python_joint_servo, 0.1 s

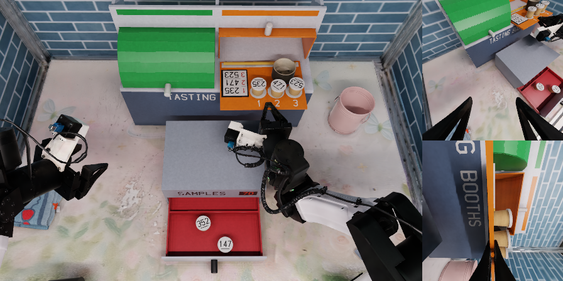R joints 30 99 39 58 26 -90, 433 -135 194, 100 8 -3, 3 2 100, 5. L joints 7 57 62 -54 31 30, 268 250 260, 62 -44 -64, -58 -82 0, 71. Camera 2 -4 867, 45 1 -89, 1 -100 -1
right.servo_j([0.530, 1.720, 0.673, 1.019, 0.458, -1.579])
right.gripper.move(0.005)
left.servo_j([0.122, 0.997, 1.080, -0.934, 0.534, 0.530])
left.gripper.move(0.071)

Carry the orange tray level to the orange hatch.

right.servo_j([0.521, 1.720, 0.674, 1.047, 0.459, -1.585])
right.gripper.move(0.000)
left.gripper.move(0.072)
